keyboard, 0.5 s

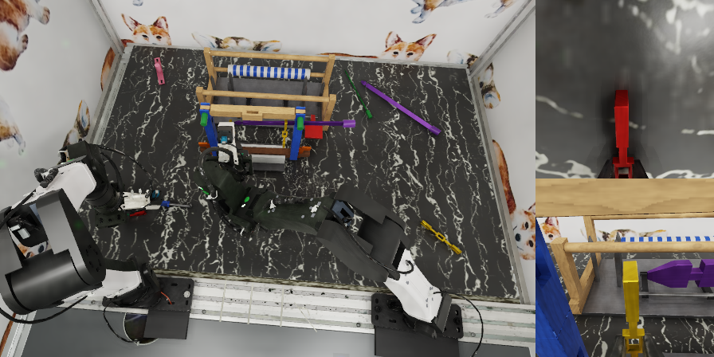R -81 675 401, 1 18 98, 100 -2 -1, 13. L -365 786 238, -8 100 -3, 23 -2 -97, 12. Camera 801, 1 92 40, 100 -1 0

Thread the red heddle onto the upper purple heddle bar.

R> w1 x13 L> x12
